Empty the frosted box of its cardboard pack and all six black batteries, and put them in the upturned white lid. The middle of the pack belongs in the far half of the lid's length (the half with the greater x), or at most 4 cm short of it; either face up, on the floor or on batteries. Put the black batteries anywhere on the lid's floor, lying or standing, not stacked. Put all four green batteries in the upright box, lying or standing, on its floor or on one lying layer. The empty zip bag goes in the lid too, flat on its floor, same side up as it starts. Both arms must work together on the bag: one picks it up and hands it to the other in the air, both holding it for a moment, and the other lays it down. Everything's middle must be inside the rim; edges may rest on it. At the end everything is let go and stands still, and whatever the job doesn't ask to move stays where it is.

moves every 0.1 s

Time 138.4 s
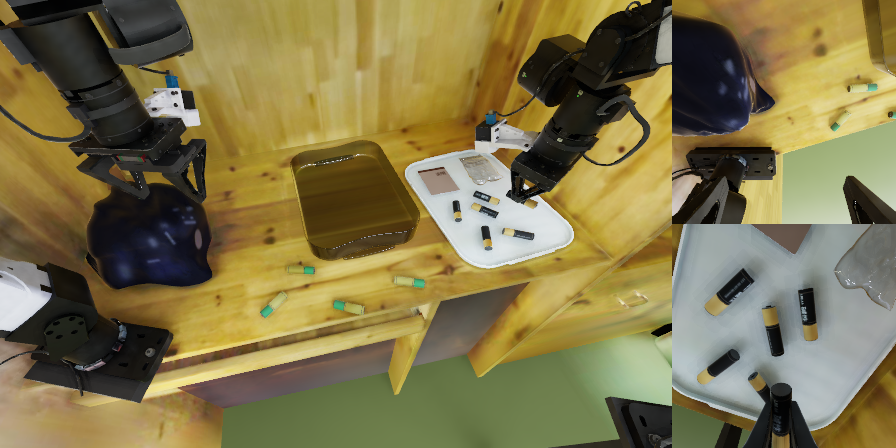C549 R573592342497599510576495565014 L440562320500600501598500482085

R521508505506499498490
R515509506507499499490
R510511506507499499490
R510513504505499499490
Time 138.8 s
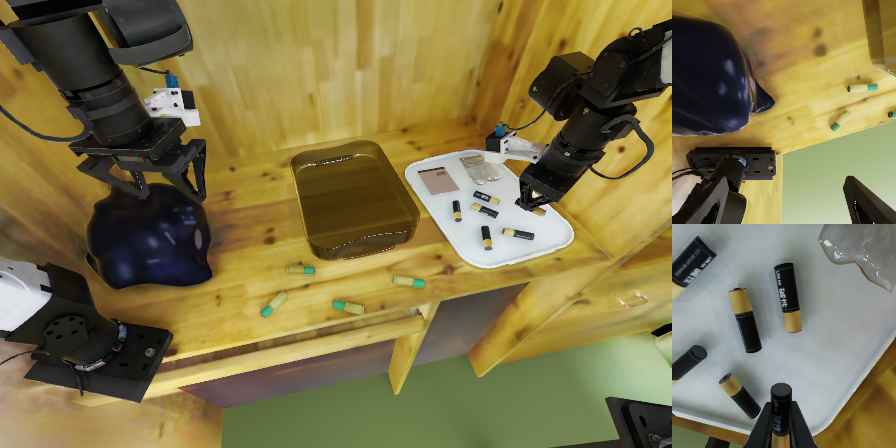C549 R579598342499599511576493564014 L440562320500600501598500482085

R508512504505499499490
R507511505505499500490
R505513502503499500490
R504511502
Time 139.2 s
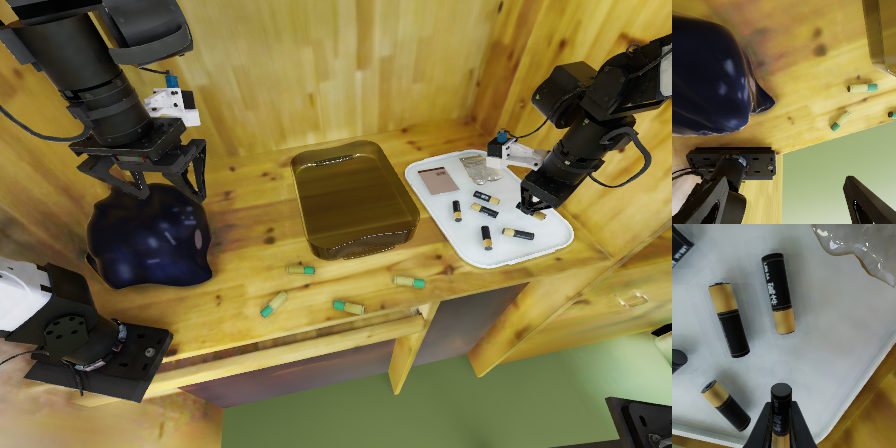C549 R581601343500599514576491564014 L440562320500600501598500482085

R503511502
R503512500
R503513498
R503511498
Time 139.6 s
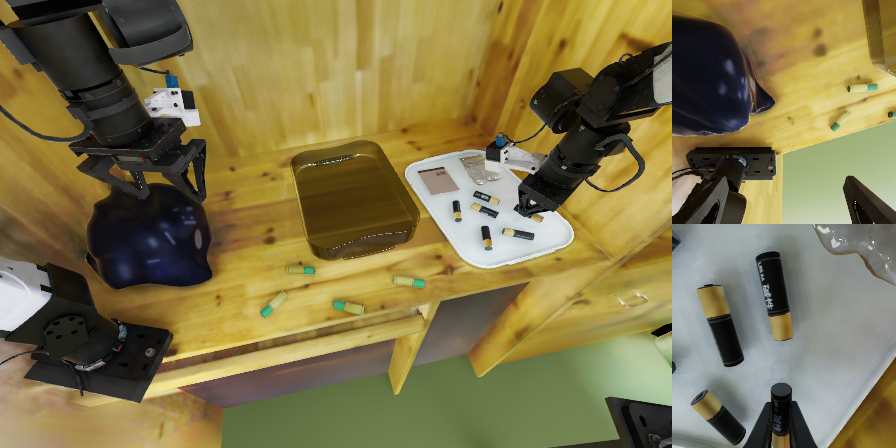C549 R581604343500599515576491564014 L440562320500600501598500482085

R502510499
R502508499
R502506499
R502505498
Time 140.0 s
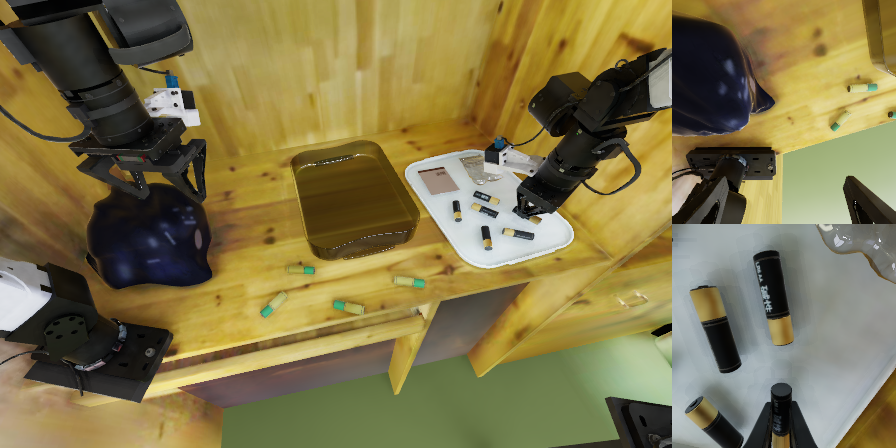C549 R581605343500599515576490564014 L440562320500600501598500482085

R502504498
R503504497500499499514
R503504497500499499514
R502504498500499499511
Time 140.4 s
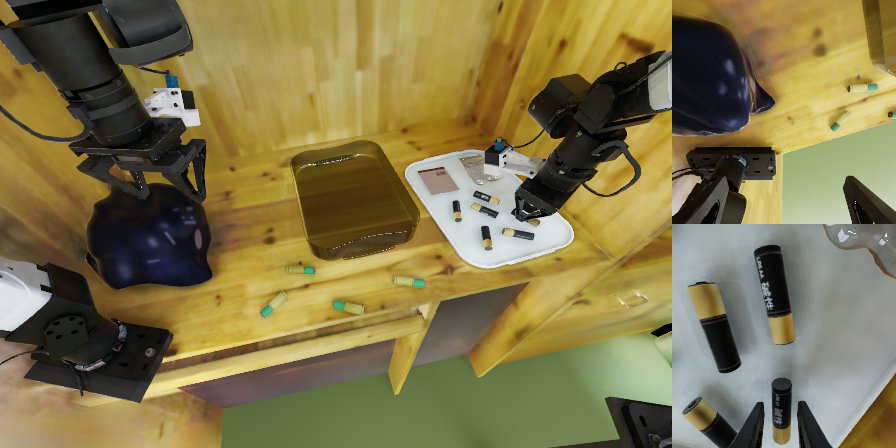C549 R581606343500599515576490565026 L440562320500600501598500482085

R502502499
hold
hold
hold
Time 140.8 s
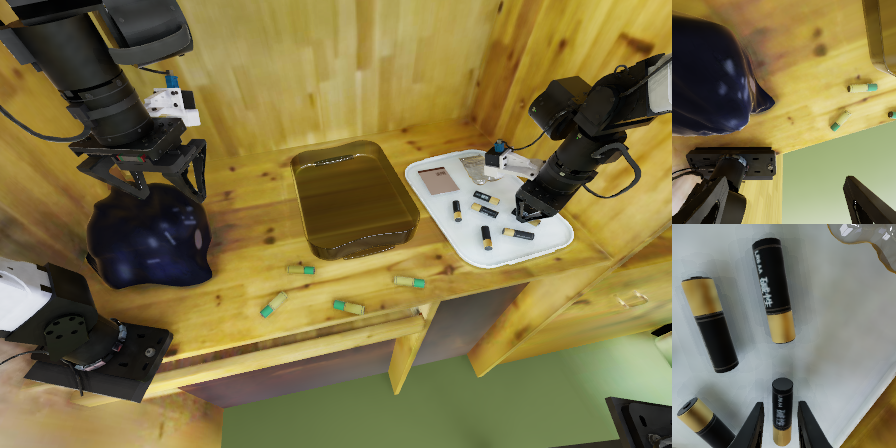C549 R582606343500599515575490565026 L440562320500600501598500482085

hold
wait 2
R500493497 L504505497501502500460
R499487495 L508510495501503500460
R498477488500501501500 L513519491502506500470
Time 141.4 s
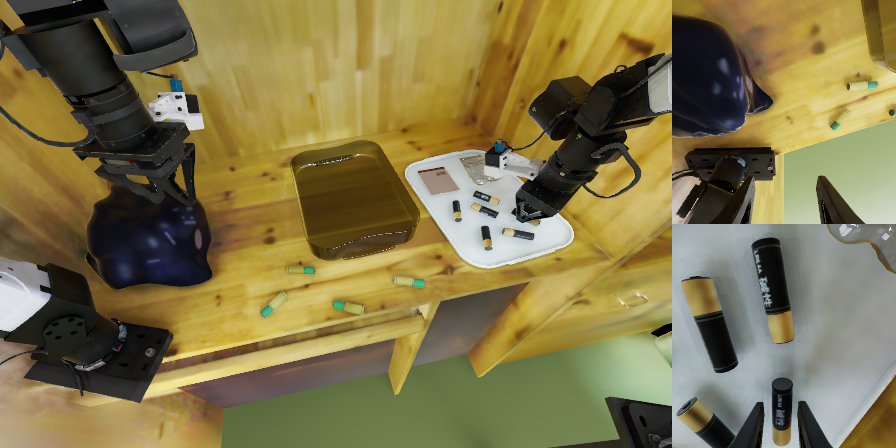C549 R582606343500599515575490565026 L441563320500600501598500480046

R497467484502502502500 L517524488503508499490
R496460477503504504500 L520527487504510498495
R495460472504506505500 L522527489506511497500
R493463468503508507500 L524527491507513496500
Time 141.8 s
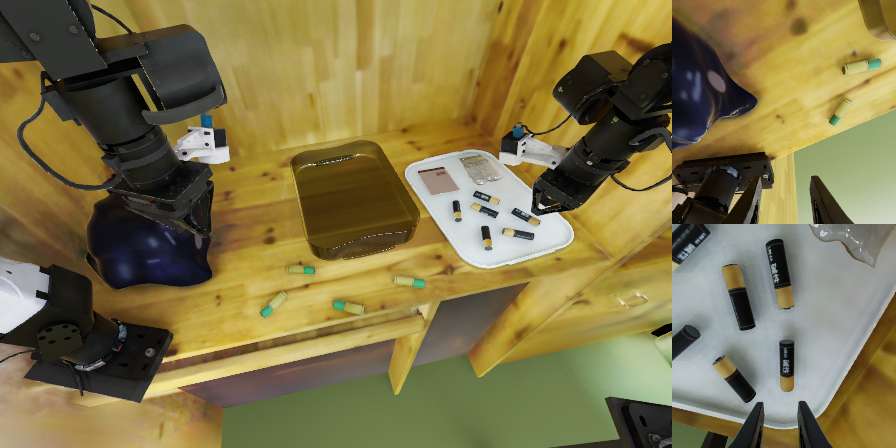C549 R582595337499598520577488562026 L447573312499600501594501465037

R490466466503509509500 L525528492508514496500
R489468465504510510500 L525528492509515495500
R488468466505510510500 L526529492509516495500
R488468466505511511500 L527530493508516495500
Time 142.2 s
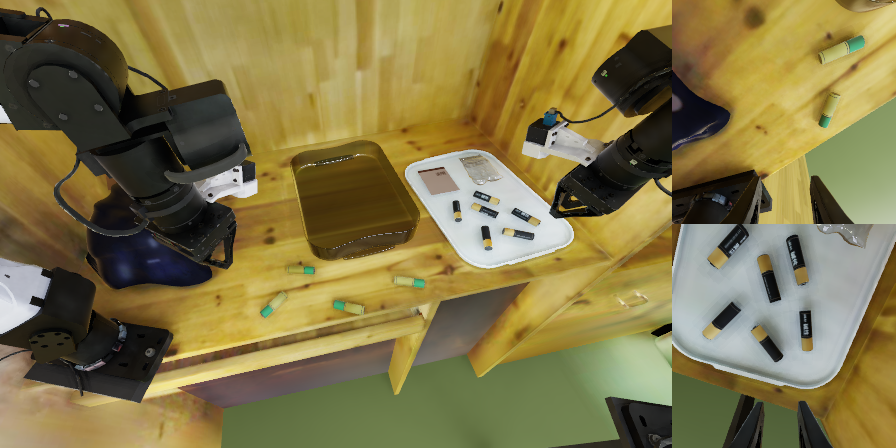C549 R580585327494596527583490555026 L453582306503600505586500449037

R489468467506511511500 L528530494508515495500
R490470467506512511500 L527530495507514495500
R490470466505512510500 L525529494507513496500
R490471467505511510500 L522525497506510496500
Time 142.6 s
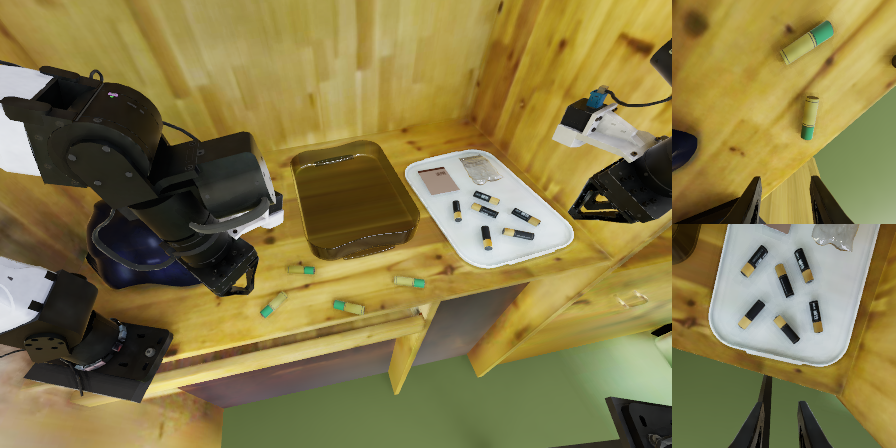C549 R578575318488593536588493547026 L459592302506600508578500437037

R492473469504511508500 L518521499505508496500
R496482476502509506500 L513514503505504497500
R498485480501509504500 L509510504504503497500
R500488482501508503500 L506507504504502498500
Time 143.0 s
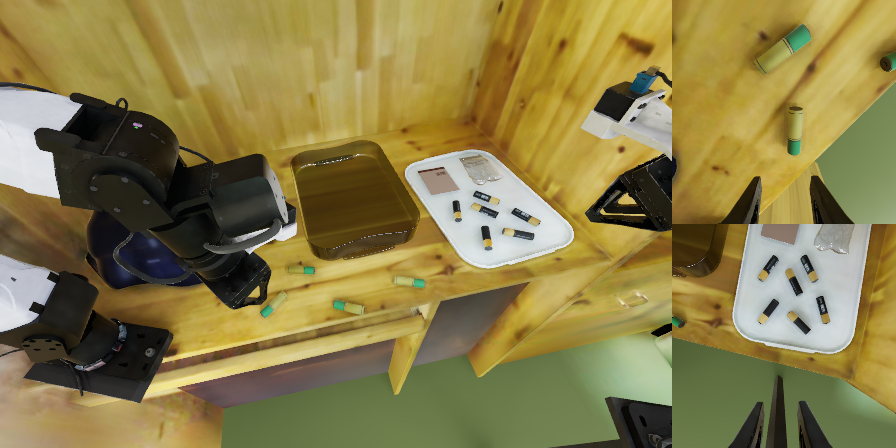C549 R576569311485590541591496542026 L462595301509599509575499434037

R499487483502507503500 L503508504503502500500
R500487487502506503500 L502507504503502500500
R500488489502505502500 L501506504503502501500
R500490491501505502500 L500505503503502501500
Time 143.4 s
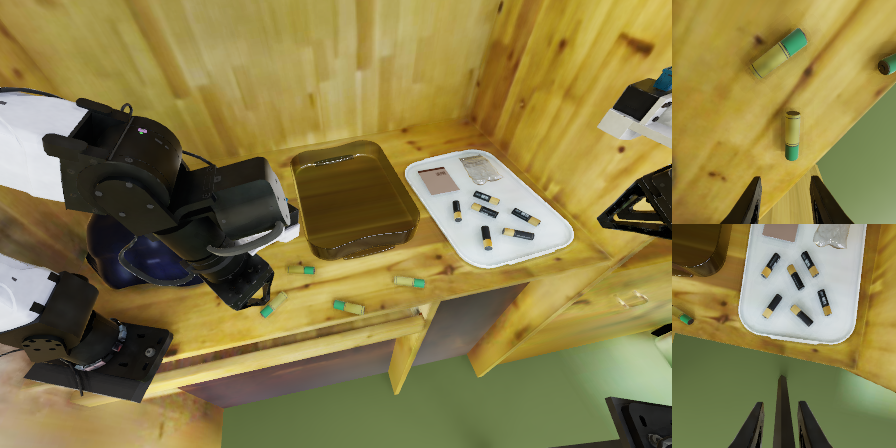C549 R575567306485590542592497538026 L463596301510599509574499433037

R499488492502504502500 L500504503503501501500
R499486493503504503500 L499504503
R499486496503503502500 L499504504
R499485496504503502500 L499504503
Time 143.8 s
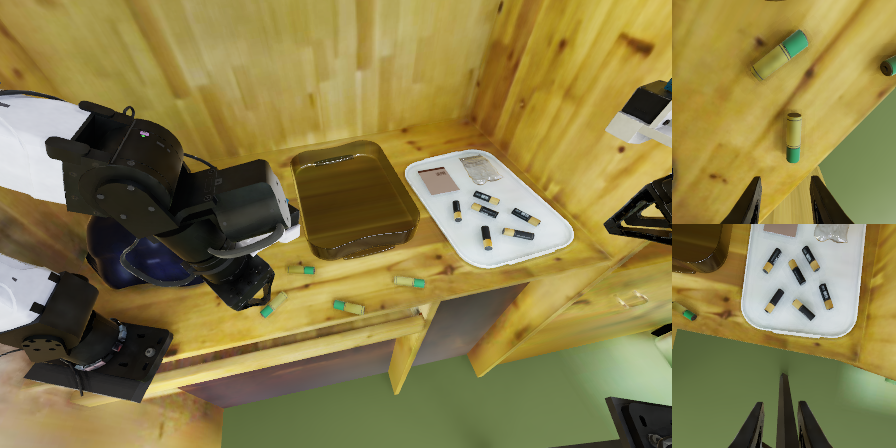C549 R575566304486590542593497537026 L463597301510599511574500433037

R498485497504503502500 L500502502
R498484498504503503500
R499485500504503503500
R499486502503503503500
